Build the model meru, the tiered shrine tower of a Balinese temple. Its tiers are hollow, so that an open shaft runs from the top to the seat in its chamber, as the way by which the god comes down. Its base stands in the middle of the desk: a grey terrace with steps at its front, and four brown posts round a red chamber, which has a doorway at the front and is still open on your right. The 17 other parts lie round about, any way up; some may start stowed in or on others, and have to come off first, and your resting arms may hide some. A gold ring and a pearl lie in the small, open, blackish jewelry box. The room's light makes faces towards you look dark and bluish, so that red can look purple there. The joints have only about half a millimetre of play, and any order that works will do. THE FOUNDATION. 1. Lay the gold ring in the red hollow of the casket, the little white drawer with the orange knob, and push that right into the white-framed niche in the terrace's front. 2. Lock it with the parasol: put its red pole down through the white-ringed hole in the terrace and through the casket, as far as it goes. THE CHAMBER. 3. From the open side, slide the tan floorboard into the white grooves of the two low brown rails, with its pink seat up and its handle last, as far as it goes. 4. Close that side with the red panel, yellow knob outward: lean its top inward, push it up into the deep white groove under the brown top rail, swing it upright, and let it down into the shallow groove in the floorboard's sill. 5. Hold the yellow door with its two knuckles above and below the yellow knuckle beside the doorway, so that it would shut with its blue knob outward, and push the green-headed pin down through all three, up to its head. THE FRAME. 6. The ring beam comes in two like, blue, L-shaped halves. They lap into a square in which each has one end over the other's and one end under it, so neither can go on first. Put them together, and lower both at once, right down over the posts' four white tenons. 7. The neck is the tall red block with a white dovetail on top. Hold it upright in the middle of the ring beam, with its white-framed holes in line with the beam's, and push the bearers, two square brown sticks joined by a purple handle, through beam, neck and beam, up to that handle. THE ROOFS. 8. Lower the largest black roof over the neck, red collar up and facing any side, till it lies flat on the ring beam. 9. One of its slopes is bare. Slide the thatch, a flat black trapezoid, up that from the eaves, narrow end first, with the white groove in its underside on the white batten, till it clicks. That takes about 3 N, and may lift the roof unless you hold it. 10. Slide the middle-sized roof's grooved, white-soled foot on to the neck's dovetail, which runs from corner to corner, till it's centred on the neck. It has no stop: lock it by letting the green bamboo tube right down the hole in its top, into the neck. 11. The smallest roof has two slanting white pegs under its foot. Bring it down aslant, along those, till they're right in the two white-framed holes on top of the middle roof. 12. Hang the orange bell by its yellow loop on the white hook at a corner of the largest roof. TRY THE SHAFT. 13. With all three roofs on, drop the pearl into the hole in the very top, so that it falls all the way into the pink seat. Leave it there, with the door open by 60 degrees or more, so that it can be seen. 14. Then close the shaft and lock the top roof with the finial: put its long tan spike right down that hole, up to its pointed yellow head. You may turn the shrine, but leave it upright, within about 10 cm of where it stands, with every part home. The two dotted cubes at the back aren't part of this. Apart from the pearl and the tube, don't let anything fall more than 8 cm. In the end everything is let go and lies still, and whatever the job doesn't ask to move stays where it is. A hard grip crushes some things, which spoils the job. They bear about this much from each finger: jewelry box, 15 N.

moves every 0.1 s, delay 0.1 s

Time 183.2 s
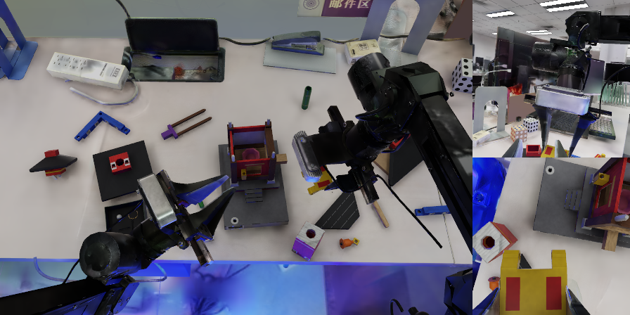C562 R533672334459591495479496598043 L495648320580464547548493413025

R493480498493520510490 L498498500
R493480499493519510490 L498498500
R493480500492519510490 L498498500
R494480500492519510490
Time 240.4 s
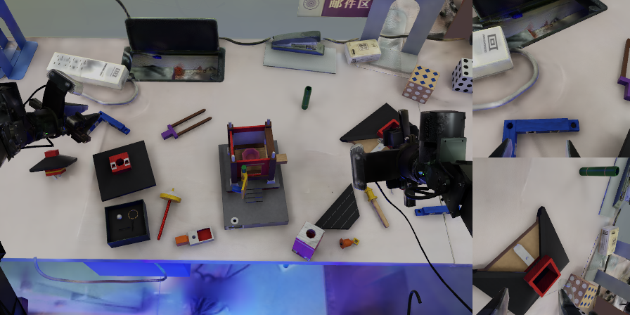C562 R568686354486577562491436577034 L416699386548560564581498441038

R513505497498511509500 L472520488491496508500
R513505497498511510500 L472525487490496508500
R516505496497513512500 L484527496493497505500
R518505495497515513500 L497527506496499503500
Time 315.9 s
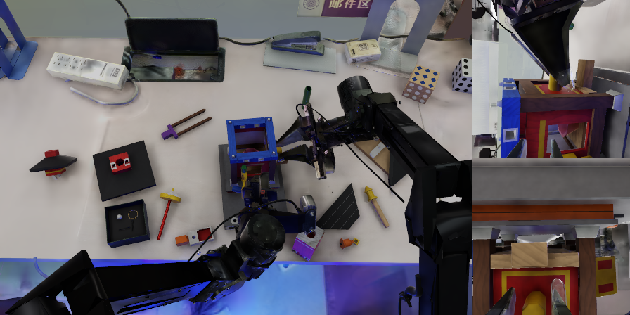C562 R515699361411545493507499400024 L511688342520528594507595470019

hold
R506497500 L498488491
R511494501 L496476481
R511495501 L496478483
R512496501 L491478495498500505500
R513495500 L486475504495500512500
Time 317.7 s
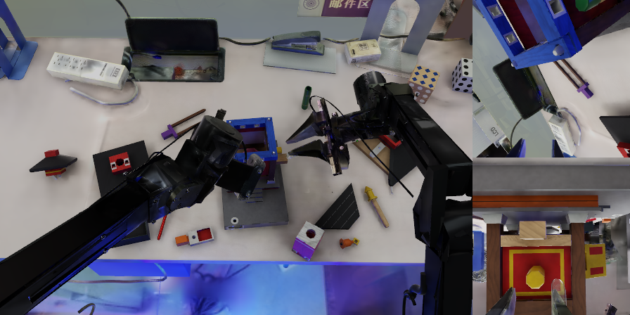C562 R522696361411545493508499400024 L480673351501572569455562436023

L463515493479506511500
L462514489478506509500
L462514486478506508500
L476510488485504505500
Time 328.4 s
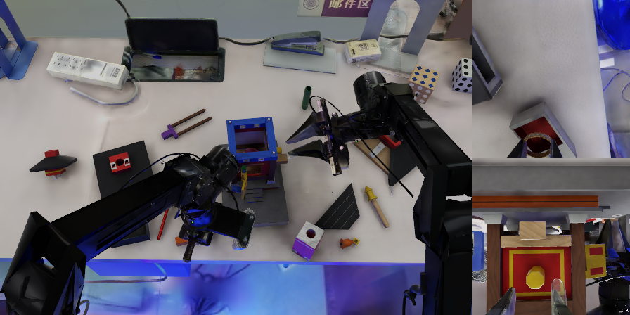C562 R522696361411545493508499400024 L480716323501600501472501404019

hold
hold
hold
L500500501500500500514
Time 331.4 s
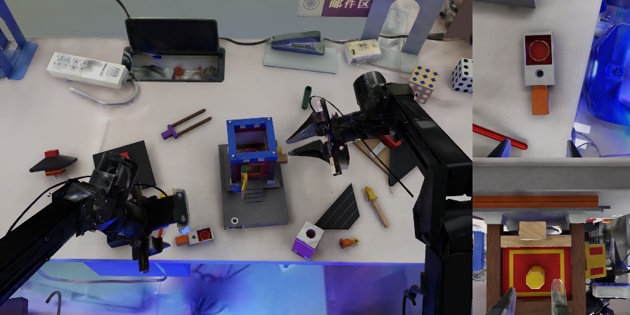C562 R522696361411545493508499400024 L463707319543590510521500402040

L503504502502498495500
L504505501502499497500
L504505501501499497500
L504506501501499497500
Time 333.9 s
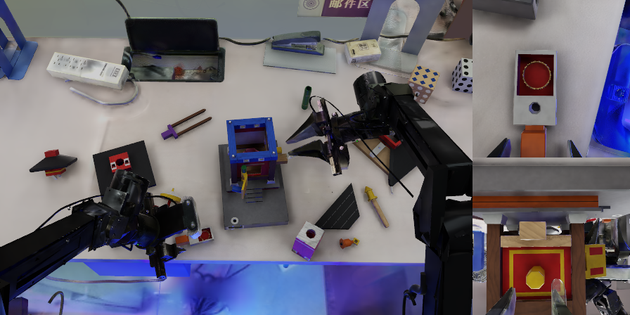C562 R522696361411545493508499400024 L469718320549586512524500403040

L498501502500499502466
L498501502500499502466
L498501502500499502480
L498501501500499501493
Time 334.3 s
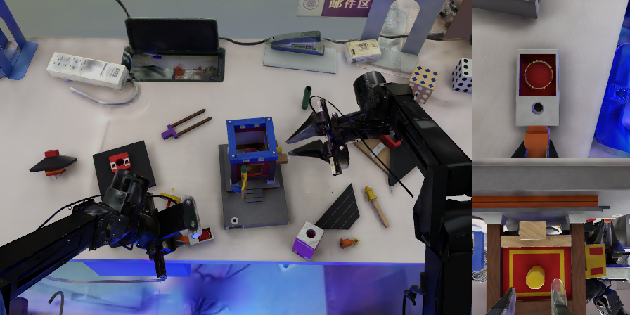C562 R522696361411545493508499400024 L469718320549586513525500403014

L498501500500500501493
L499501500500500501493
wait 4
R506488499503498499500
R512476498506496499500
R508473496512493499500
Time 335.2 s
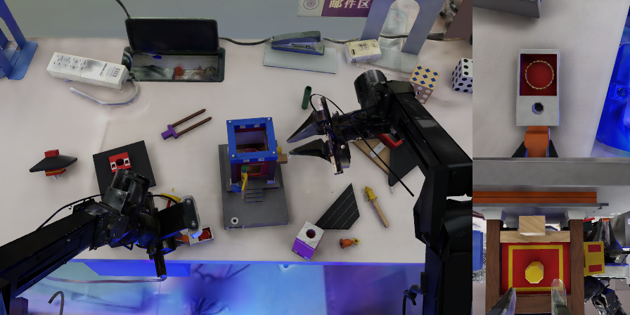C562 R523692361411546492510502401024 L469718320548587513525501403014

R502477492516490499500
R496481490519488499500
R495484490520488499500
R495488491520488499500
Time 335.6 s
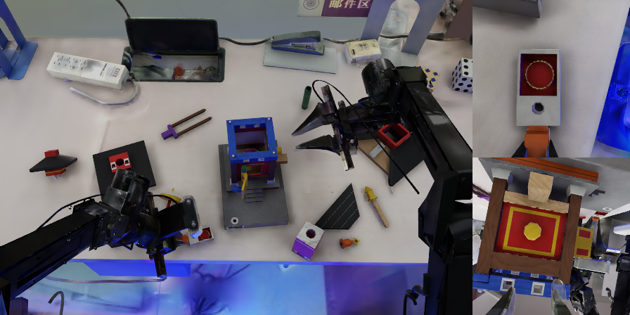C562 R524685358413548491522522405024 L469718321548587513525501403014

R495490491520488499500
R496493490519487499500 L499490499
R496494491519487499500 L500479499
R496495491519487499500 L505467499498495501490
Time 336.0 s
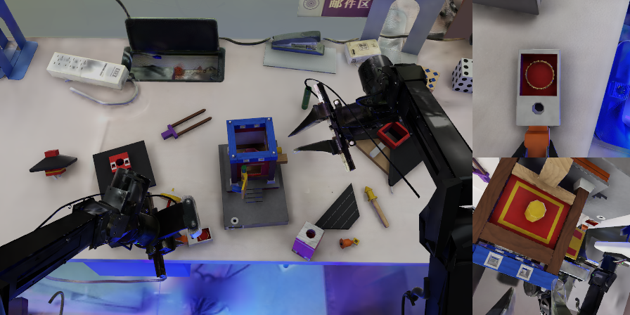C562 R522683355415551489536543417024 L468716320546588512525500403014

R496494491520487500500 L510460500496491502490
R497496494513492500500 L509473499496492500490
R498497495513492500500 L508484496495489502490
R497497494516490500500 L510488495494485504490
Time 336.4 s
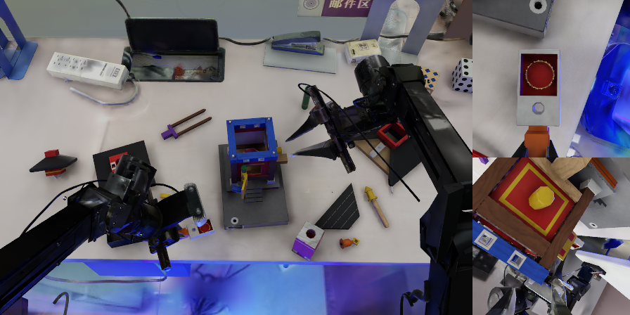C562 R521682353416553488546556431024 L470707319540591512535496407014

R496496492519487500500 L515488497495482504490
R496496492520486500500 L514492498495480504490
R497497491520486500500 L514496497496479505490
R497498491520486500500 L514498497497479505490
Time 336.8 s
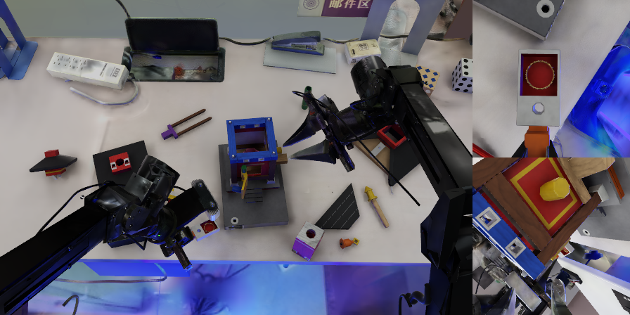C562 R520681350418556487555569453024 L474704317528595514556495417014

R496498491520486500500 L514498497498479504490
R496498492520486500500 L515498498500478503490
R497498492520486500500 L515498498502478502490
R497498493520486500500 L516498497503478502490
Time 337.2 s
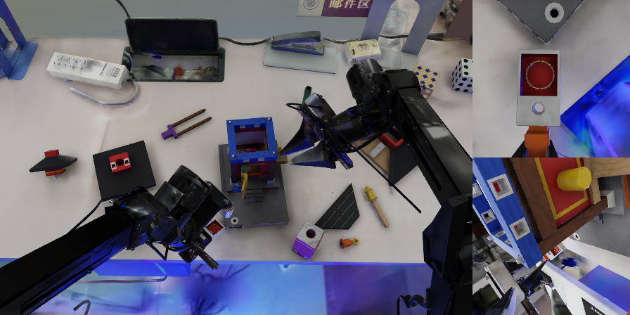C562 R519681346420559486561577480024 L479705315516597518575500433014

R497498493519486501500 L516498498504477501490
R497499492519486501500 L516498497505477500490
R497499492519485500500 L516497497506477499490
R497499493520485500500 L517497497507478498490
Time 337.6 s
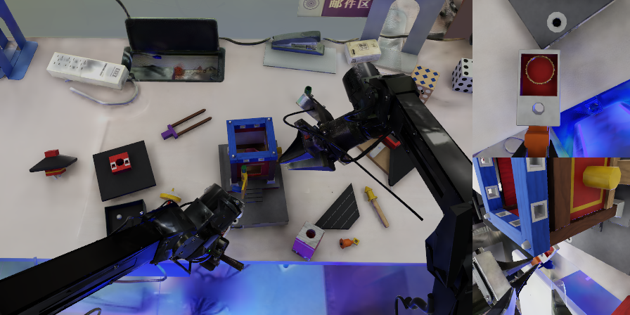C562 R518681343423562485561579507024 L484706312506596526589506455014

R497499492519485501500 L517497497508478497490
R498500492519485501500 L517498496509478497490
R498500493519485501500 L518499496510479495490
R498500493519485501500 L518500495511479494490
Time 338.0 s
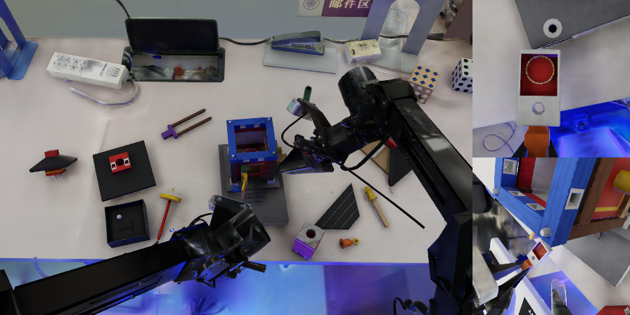C562 R517682340425564485557575535024 L490707309499593536597509479014

R498500493519484501500 L519507496512480492490
R498500493519484501500 L519513496513481491490
R498501492518484501500 L514520501510485492490
R498502492518485501500 L510524507508489493490
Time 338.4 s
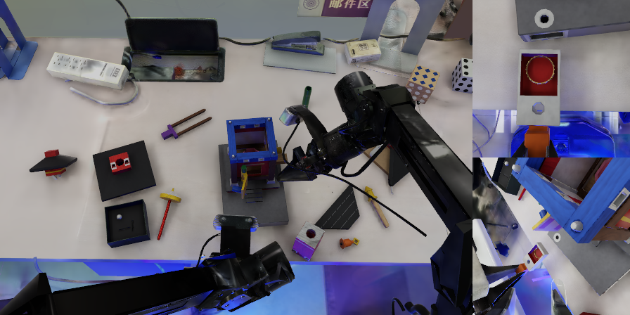C562 R516682337427567485547565560024 L496713306496588547600505500014

R498503493518484501500 L506513509505494494490
R498502493518484501500 L506502506503497496490
R498504493518484501500 L505496505503498497490
R498505493518484501500 L504496504502499497490
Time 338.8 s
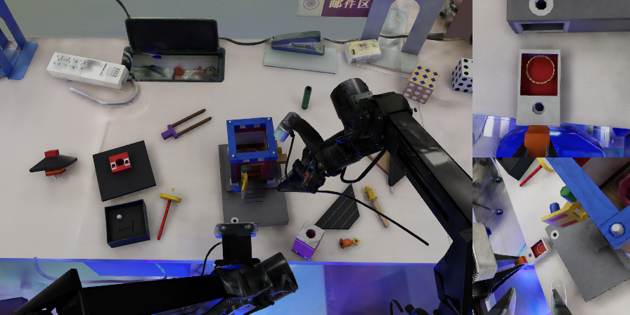C562 R516684334429569484532551579024 L496717307495587550600502505014

R498507493518484501500 L503496503502499498490
R498508493518484501500 L503496502
R498509494516485501500 L502497502
R499509496513487501500 L502497502
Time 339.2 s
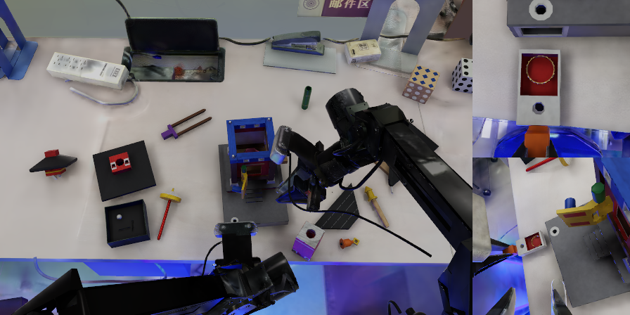C562 R515688331432571485515535593024 L496717308496586551600501506014

R499507497511490501500 L502498501
R499505498509493501500 L501498501
R499504498508494501500
R499504498507493500500
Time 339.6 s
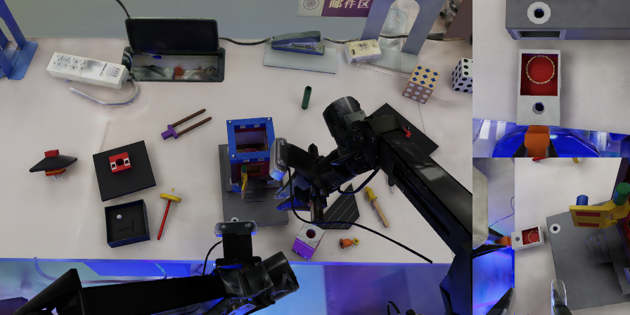C562 R516691329433572485506525597024 L497716308496586551600501506014

R499505497507493500500
R499505497506494501500
R499503499504496501500
R499499501503498501500
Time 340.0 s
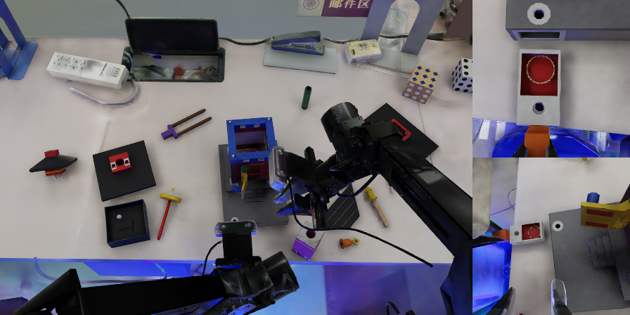C562 R516693328434573485499519598024 L497716308496586551600501506014

hold
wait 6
L500500503
L499501506500499500490
L499502508500498500490
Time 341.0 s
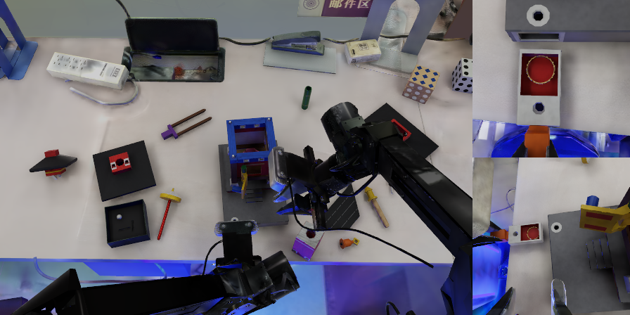C562 R515692328433573486498518598024 L497716309497586552600500507014

L499503505
L499503501
L499503500
L499503500
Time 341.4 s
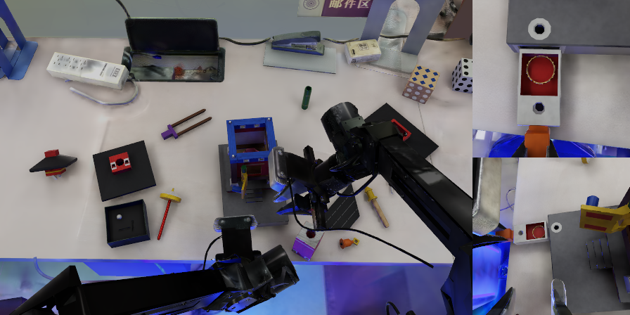C562 R515692328433573486498518598024 L497716311496585552600500508015

L499503500
L499503500
L499502499
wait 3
L501501498
L501501498
hold
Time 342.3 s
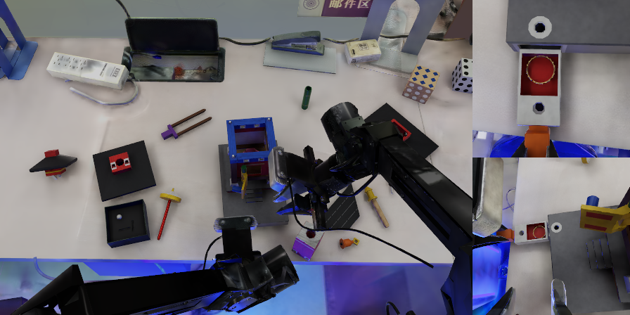C562 R515692328433573486498518598024 L497717310495586551600500508015

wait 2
L499500502
L499500504
L499500505
L499500506
L500500506
L500500507
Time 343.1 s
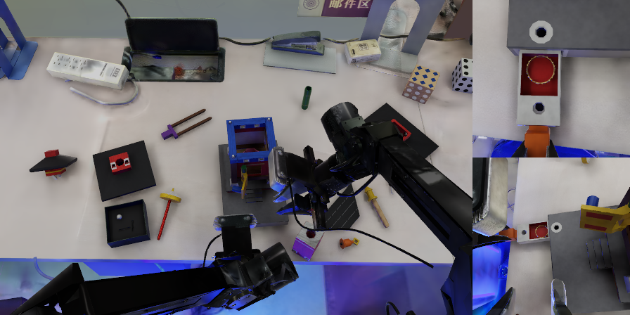C562 R515692328433573486498518598024 L497717312495586551600501508015

L500500505
L501500502
hold
hold
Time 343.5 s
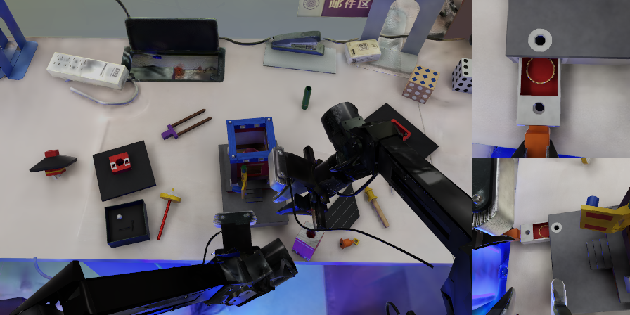C562 R515692328433573486498518598024 L497717313495586551600501508015

L500499507
L499499512
L499500515
L499500515
L499499514
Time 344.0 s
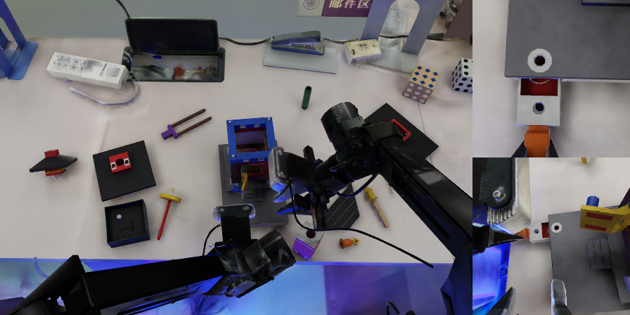C562 R515692328433573486498518598024 L496717317495586551600500508015

L499499512
L499500510
L500500507
L500500506
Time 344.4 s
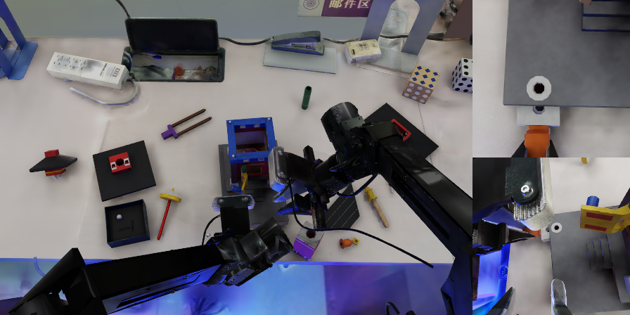C562 R515692328433573486498518598024 L496717321495586551600500508015

L500500508
L500500507
L500500507
L500500507
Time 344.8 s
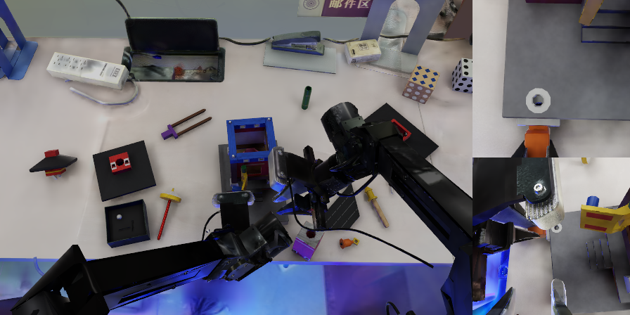C562 R515692328433573486498518598024 L496717322495586551600501508015

L500500506
L500500504
L500500502
hold
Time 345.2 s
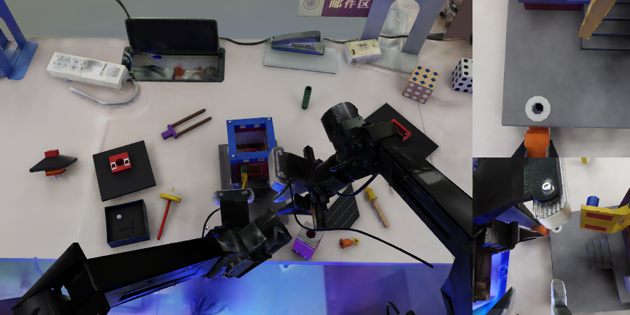C562 R515692328433573486498518598024 L496717324495586551600501508015

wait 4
L500500501500500500514
L500500501500500500510
L500500501500500500507
hold
hold
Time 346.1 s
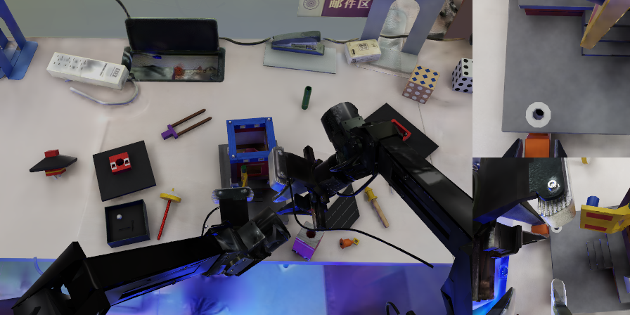C562 R515692328433573486498518598024 L496717324496586551600500508024

hold
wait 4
L501490493
L502479486
L493479477498501500500
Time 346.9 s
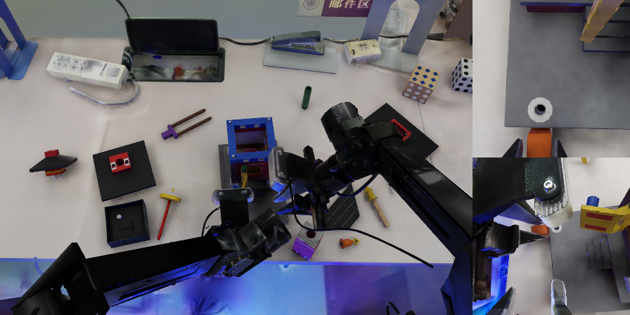C562 R515692328433573486498518598024 L496714322495586551600502507024

L482484473497501501500
L481493477496501502500
L478503480494501502500
L474510479493502503500
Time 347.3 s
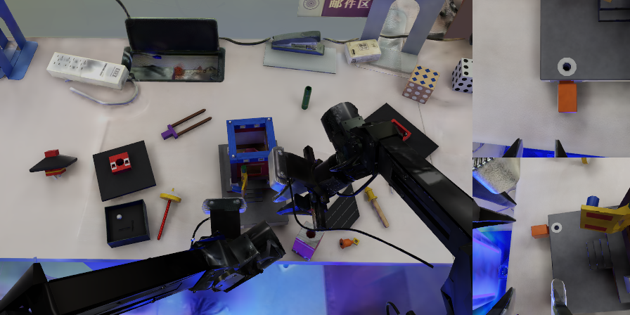C562 R515692328433573486498518598024 L489710314494588548600504505024

L472512478492503503500
L471507487488505504500
L470502495484508505500
L471496501481510504500
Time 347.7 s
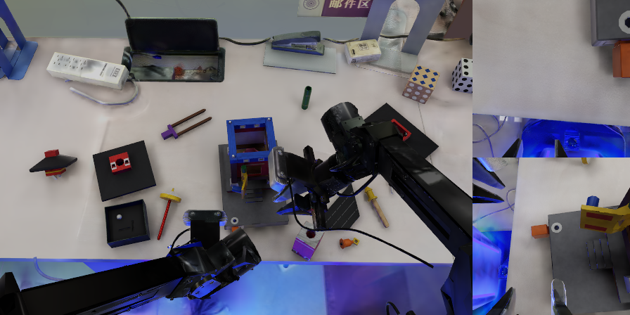C562 R515692328433573486498518598024 L478713309491593536599510500024

L474493504480511502500
L478487509481511499507
L479484511481512497507
L482484516483512495505
